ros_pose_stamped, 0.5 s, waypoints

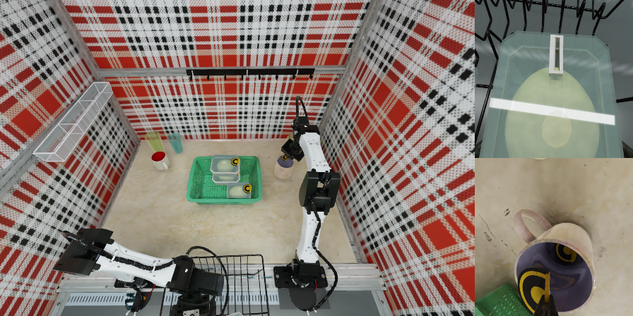R 488 -320 150, 31 7 -95, -63 -73 -26, 2. L -153 70 60, -70 -5 -71, -12 99 5, 94. Camera -123 -72 866, 65 1 -76, 0 -100 -1
right_pose: {position: {x: 0.4878, y: -0.3205, z: 0.1499}, orientation: {x: -0.921, y: 0.355, z: -0.133, w: 0.088}}
right_gripper: {position: 0.0020}
left_pose: {position: {x: -0.1529, y: 0.0701, z: 0.0600}, orientation: {x: 0.065, y: -0.922, z: -0.002, w: 0.382}}
left_gripper: {position: 0.0937}

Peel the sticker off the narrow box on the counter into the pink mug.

right_pose: {position: {x: 0.4876, y: -0.3211, z: 0.1151}, orientation: {x: -0.920, y: 0.355, z: -0.140, w: 0.090}}
right_gripper: {position: 0.0224}
left_pose: {position: {x: -0.0812, y: 0.0808, z: 0.1515}, orientation: {x: 0.249, y: -0.909, z: -0.022, w: 0.333}}
left_gripper: {position: 0.0887}
